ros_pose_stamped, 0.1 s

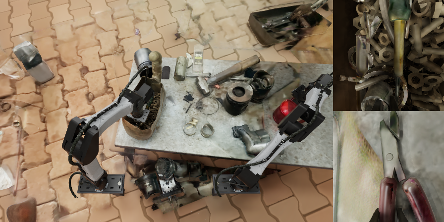R 449 -706 18, 46 -19 -87, -76 -59 -27, 19. L 301 150 64, 18 8 -98, -35 -93 -14, 10. Camera -123 6 951, 46 0 -89, 0 -100 0
right_pose: {position: {x: 0.4487, y: -0.7056, z: 0.0178}, orientation: {x: -0.855, y: 0.451, z: -0.255, w: 0.023}}
right_gripper: {position: 0.0192}
left_pose: {position: {x: 0.3013, y: 0.1499, z: 0.0636}, orientation: {x: -0.978, y: 0.185, z: -0.082, w: 0.057}}
left_gripper: {position: 0.0103}

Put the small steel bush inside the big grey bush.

right_pose: {position: {x: 0.4487, y: -0.7055, z: 0.0177}, orientation: {x: -0.855, y: 0.451, z: -0.255, w: 0.023}}
right_gripper: {position: 0.0000}
left_pose: {position: {x: 0.2983, y: 0.1494, z: 0.0688}, orientation: {x: -0.977, y: 0.189, z: -0.075, w: 0.057}}
left_gripper: {position: 0.0000}
